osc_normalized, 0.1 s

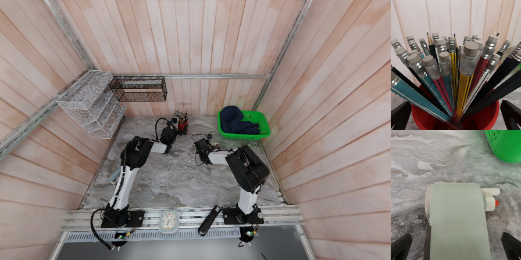R 392 -161 31, 68 -18 -71, -24 -97 2, 108. L 583 38 99, 91 -41 -1, -41 -91 0, 107. Camera -46 -59 799, 62 -1 -78, -2 -100 0

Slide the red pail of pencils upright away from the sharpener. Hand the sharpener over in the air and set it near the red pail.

[0.003, -0.002, -0.008, 0.001, 0.002, -0.003, -1.00, 0.015, -0.007, -0.003, 0.000, 0.000, 0.000, -0.99]
